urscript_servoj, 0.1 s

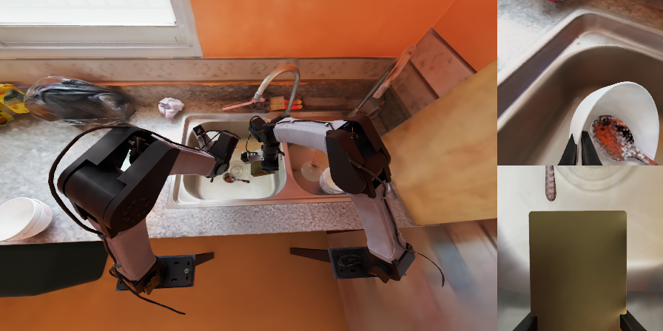R joints 35 143 105 -54 3 -52, 369 -57 103, -2 -6 -100, 100 -6 -1, 57. L joints -31 119 56 6 -46 -49, 422 208 169, 69 44 -58, 53 -85 0, 5. Camera 62 56 741, 44 -4 -90, -4 -100 2
servoj([0.6136, 2.4969, 1.8296, -0.9449, 0.0527, -0.8997]) # right
rq_move(97) # right
servoj([-0.5375, 2.0836, 0.9766, 0.1116, -0.8107, -0.8564]) # left
rq_move(241) # left

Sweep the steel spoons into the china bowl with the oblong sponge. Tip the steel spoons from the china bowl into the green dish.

servoj([0.6546, 2.4363, 1.7319, -0.8461, 0.0682, -0.8574]) # right
rq_move(210) # right
servoj([-0.5103, 1.8972, 0.8815, -0.0084, -0.8458, -0.8656]) # left
rq_move(255) # left
